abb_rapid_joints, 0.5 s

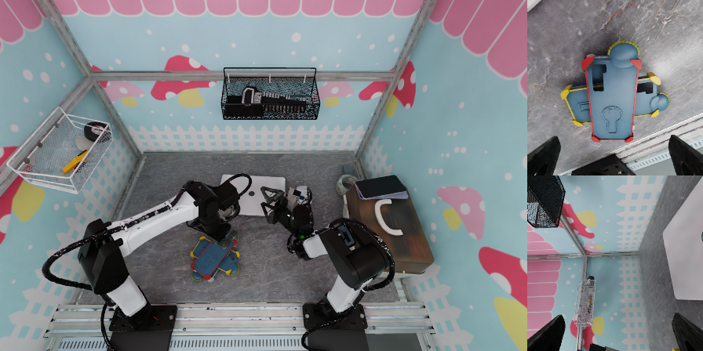R joints 26 96 25 71 -17 90, 359 -80 176, 74 67 -2, -2 0 -100, 99. L joints -46 99 84 -75 0 -12, 221 83 141, 0 1 -100, -55 -84 0, 100. Camera -115 -71 896, 63 -1 -78, -1 -100 1
T_ROB_R: MoveAbsJ [25.8,96.4,25.1,70.6,-16.5,90.1], vmax, fine, tool0;
T_ROB_R: g_MoveTo 99.2;
T_ROB_L: MoveAbsJ [-45.7,98.6,83.6,-74.8,-0.5,-12.2], vmax, fine, tool0;
T_ROB_L: g_MoveTo 99.8;

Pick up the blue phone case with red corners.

T_ROB_L: MoveAbsJ [-44.8,101.9,78.6,-66.7,-0.5,-10.3], vmax, fine, tool0;
